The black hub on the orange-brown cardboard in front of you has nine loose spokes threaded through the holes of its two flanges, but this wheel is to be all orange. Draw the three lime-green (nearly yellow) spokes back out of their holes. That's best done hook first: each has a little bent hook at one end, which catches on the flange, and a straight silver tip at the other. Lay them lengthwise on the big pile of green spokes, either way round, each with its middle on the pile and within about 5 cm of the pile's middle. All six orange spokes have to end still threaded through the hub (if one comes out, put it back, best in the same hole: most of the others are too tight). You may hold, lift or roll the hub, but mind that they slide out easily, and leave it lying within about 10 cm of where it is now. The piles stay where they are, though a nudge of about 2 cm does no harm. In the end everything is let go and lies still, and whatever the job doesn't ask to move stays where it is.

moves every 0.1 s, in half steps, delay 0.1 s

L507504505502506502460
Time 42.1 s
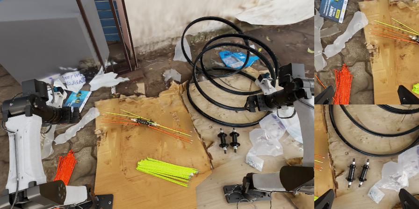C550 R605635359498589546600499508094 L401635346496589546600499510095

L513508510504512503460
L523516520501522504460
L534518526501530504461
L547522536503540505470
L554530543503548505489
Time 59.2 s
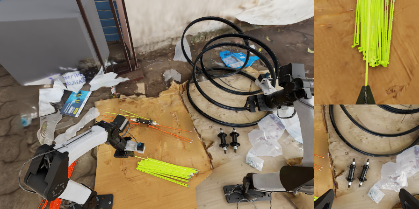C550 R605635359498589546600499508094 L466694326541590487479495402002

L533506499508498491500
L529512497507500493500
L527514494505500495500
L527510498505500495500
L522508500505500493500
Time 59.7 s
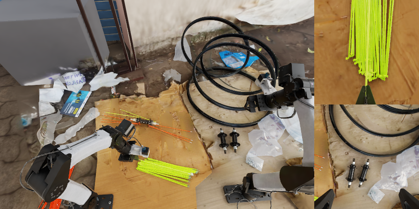C550 R605635359498589546600499508094 L470697324541590488478497402002

L518508499503500494500
L519508497503502494500
L520506499503502494500
L519506497503502494500
L514502500
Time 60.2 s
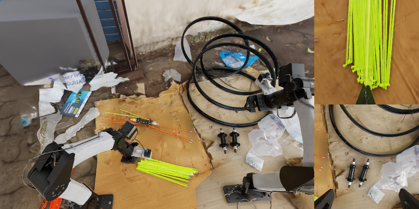C550 R605635359498589546600499508094 L472700323541590488477497403002

L512498502
L510496502
L508494501
L508494499
L508494499
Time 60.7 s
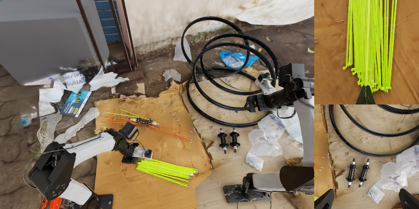C550 R605635359498589546600499508094 L472700323541590489477498403002

L508494499
L508494499
L508494499
L506494499
L506494499
L504494499
L506494501
L504494499
L504494499499500496514
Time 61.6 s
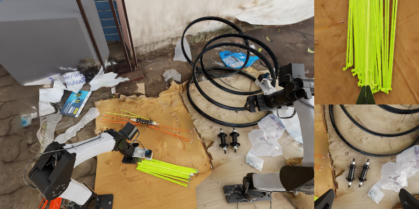C550 R605635359498589546600499508094 L472701323542590489477499403002

L504494499499500496514
L504494499499500496509
L504494499
L504494499
L504494499
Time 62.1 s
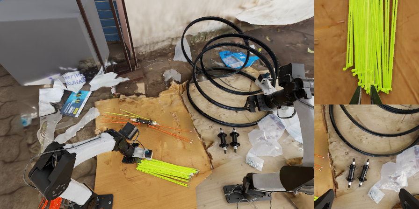C550 R605635359498589546600499508094 L472701323542590489477499403015

L504476501501502496506
L503458505502502498506
L500430524508504499500
L497404546512506498500
L486400577514510500500
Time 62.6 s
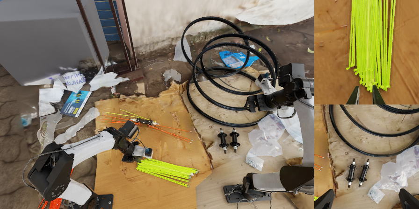C550 R605635359498589546600499508094 L474694326543590490477501403021

L472410597514512504500
L467440594511514508500
L465472579506514511500
L465486567504514513500
L472492546502512511500
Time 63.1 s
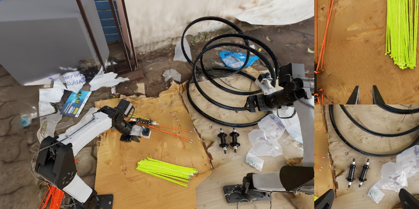C550 R605635359498589546600499508094 L471680346544590497474509404021

L475490555505512509500
L472494562507512509500
L471494580509512509500
L474498561507510509500
L474500559507510509500
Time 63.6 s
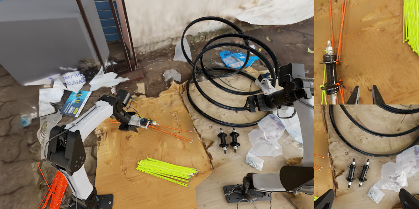C550 R605635359498589546600499508094 L468678361542591500470513405021

L474504563507510509500
L471504582507510509500
L472508562505508509500
L470512558505508509500
L472516558505510509500
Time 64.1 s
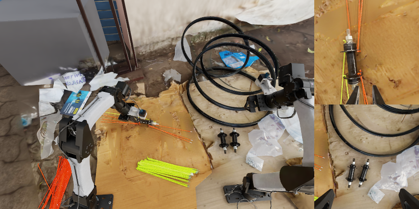C550 R605635359498589546600499508094 L465679373541591502467517407021

L471516578507510509500
L472518560505508509500
L471526556505508509500
L471530554505508509500
L473532569507508509500
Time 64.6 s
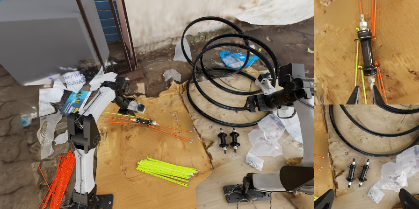C550 R605635359498589546600499508094 L463681387541591505464522409021

L473532556505508509500
L474538538503506509500
L478540523501506508500
L480538521501506508500
L482538523503506507500
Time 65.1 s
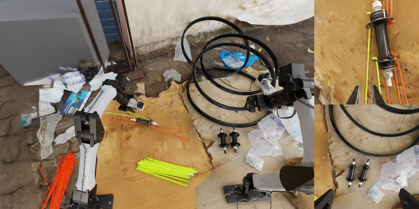C550 R605635359498589546600499508094 L461687396539592506461523411021

L482534525505504507500
L482528521505504507500
L484526522505504507500
L485528520503504507500
L484528522505504507500
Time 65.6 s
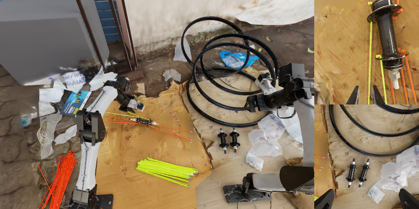C550 R605635359498589546600499508094 L460692398539592507460524412021

L482524521505502507500
L483518518505502507500
L484516514503502507500
L486514512501502506500
L486514510
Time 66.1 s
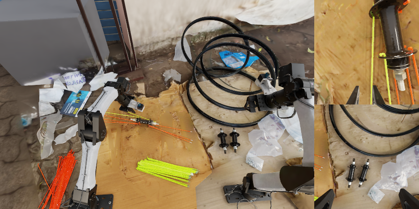C550 R605635359498589546600499508094 L460693400539592508459525412021

L485512508
L483512503
L483512503
L483512503
L486512502
L485512504
L488510502
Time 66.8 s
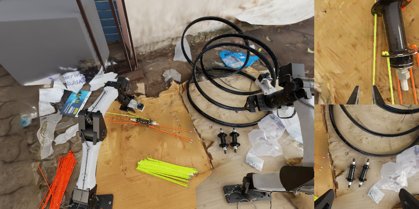C550 R605635359498589546600499508094 L460694401538592509459525413021

L488508500
L490508500
L490508498
L490508498
L490506498
L490508498
L490508498
L490508498
L490508498
L490508498
L490508498
L492506499
